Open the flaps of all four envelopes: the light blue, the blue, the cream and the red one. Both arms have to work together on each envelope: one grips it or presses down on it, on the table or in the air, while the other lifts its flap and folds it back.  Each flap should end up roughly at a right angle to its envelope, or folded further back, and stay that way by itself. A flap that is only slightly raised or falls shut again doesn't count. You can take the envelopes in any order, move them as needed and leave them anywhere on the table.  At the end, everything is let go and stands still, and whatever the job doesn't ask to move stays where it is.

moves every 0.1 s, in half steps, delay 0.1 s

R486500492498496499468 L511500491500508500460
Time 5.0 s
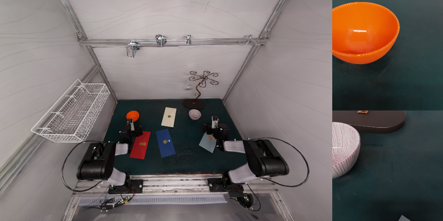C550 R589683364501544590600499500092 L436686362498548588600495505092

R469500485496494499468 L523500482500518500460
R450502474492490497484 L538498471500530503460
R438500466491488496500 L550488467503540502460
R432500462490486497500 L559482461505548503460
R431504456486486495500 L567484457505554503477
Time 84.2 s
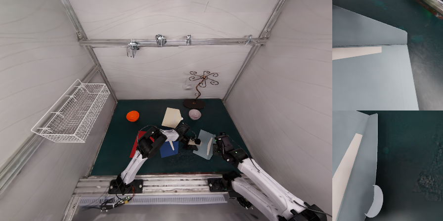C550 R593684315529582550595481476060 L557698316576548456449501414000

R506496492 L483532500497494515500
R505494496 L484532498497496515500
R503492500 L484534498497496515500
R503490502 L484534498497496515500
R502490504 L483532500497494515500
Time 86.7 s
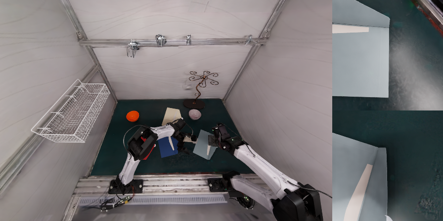C550 R591676326531582548595478476091 L543689317568560457454489412091

R497496515 L494406501505506476500
R497496515 L495402504506504475500
R496496512 L498400503506506475500
R496498512 L496400502506506475500
R496498512 L500402503506506475500
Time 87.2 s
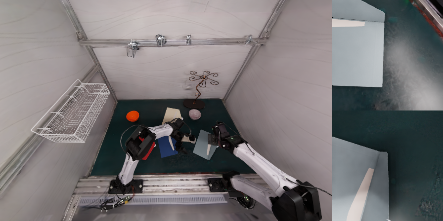C550 R590675327531582548595478476091 L540688317567560457454488412091

R497500510 L506404502507504473500
R497500508 L510406503505504472500
R498502506 L513408502505504472500
R498502506 L515410503505504472500
R498502506 L515412503505504472500
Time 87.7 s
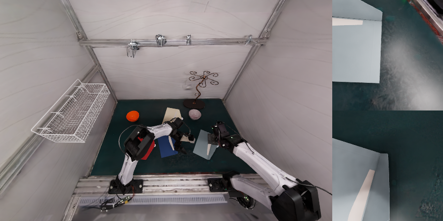C550 R590675328531582548595478476091 L539687317567560457454488412091

R498502506 L513416502506504475500
R498502503 L513434499503504478500
L511458498500504486500
L508482499499504492500
L504496501
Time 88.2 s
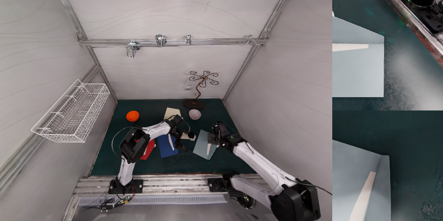C550 R590675329530582549595479477091 L540677317573554457452496413091

L503500502
L500504503
L500508503
L499508502
L498510499
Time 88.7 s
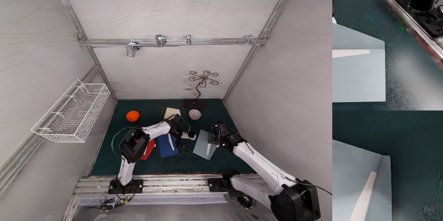C550 R590675329530582549595480477091 L541675317574552457451497413091

L498512499
L498512499
L498512499
L498510499
L500508500
L499504502
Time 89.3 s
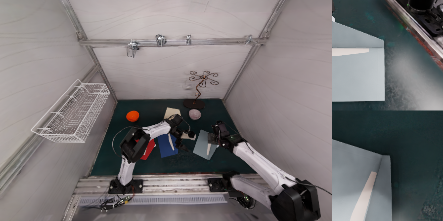C550 R590675329530582549595480477091 L541676317573552456451496413091

hold
hold
hold
hold
hold
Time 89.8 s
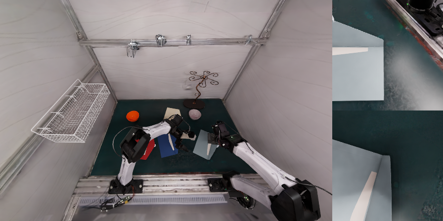C550 R590675329530582549595480477091 L541676317573553456451495413091

hold
hold
hold
hold
hold
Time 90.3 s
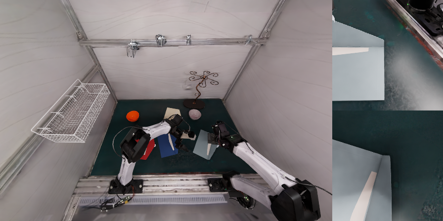C550 R590675329530582549595480477091 L541676317573553456451496413091

hold
hold
hold
hold
hold
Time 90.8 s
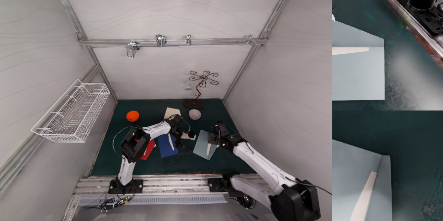C550 R590675329530582549595480477091 L541676317573553456451496413091

done
